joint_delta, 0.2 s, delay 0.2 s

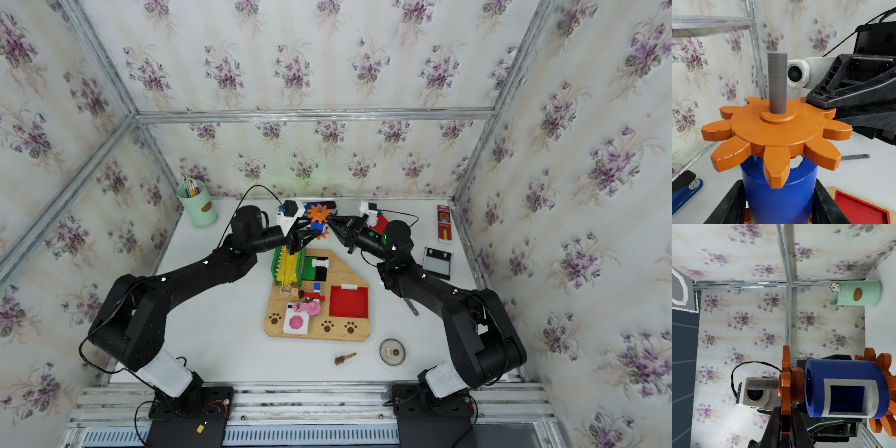R joints 21 87 46 50 -39 99, 365 -50 313, 50 86 11, 1 12 -99, 5. L joints -27 95 59 26 39 8, 381 -4 268, 41 -90 -13, -91 -41 -4, 43. Camera -127 -60 887, 64 -1 -77, -1 -100 0

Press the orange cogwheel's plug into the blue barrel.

R500508492516500501495 L500500500500500500457
